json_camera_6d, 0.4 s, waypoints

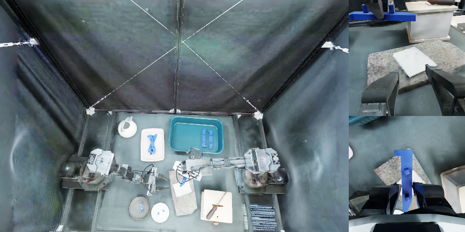R 64 327 1093, 0 44 90, 90 39 -19, 19. L -37 388 1133, 97 23 11, -16 88 -44, 34. Camera 1258, 2 -45 -89
{"right": {"position": [0.064, 0.327, 1.093], "rotation": [0.433, -0.808, 0.401, 0.901, 0.388, -0.191], "gripper": 0.019}, "left": {"position": [-0.037, 0.388, 1.133], "rotation": [0.196, -0.410, -0.891, -0.160, 0.883, -0.441], "gripper": 0.034}}

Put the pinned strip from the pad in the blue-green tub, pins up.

{"right": {"position": [0.081, 0.209, 1.163], "rotation": [0.265, -0.862, 0.433, 0.964, 0.239, -0.114], "gripper": 0.000}, "left": {"position": [-0.037, 0.388, 1.133], "rotation": [0.195, -0.410, -0.891, -0.159, 0.883, -0.441], "gripper": 0.034}}
